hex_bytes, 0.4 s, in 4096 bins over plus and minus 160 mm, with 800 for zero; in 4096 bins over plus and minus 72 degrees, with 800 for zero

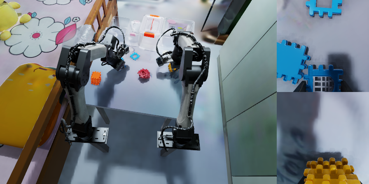R 219 804 591, 0 100 0, -13 0 99, 49. L -108 802 602, 30 91 29, 73 -3 -68, 48. Camera 828, 0 89 46, 100 0 0

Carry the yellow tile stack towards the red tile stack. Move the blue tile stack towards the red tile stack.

8008008008008008009928127FE7E58008017FE8CA
